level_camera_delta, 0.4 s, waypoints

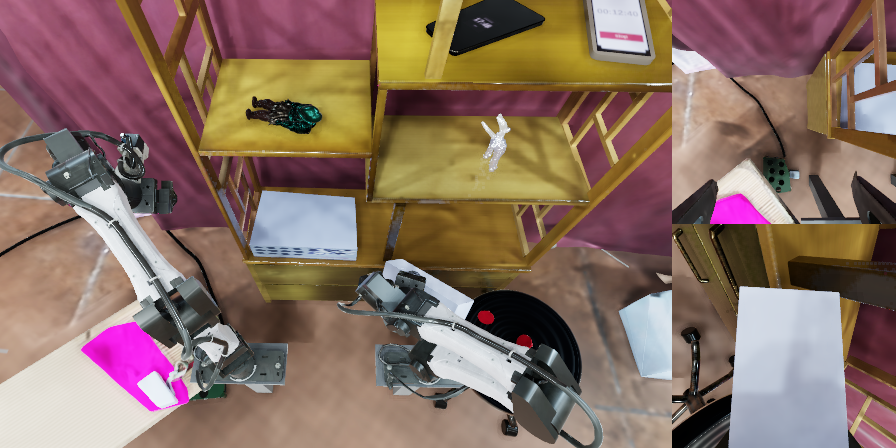R 179 907 345, 32 68 66, 17 -73 66, 51. L -389 672 444, 1 87 49, 100 0 -3, 92. Camera 983, -1 87 49, 100 1 0

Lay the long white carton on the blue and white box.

R488504496493496500499 L500500500500500500500
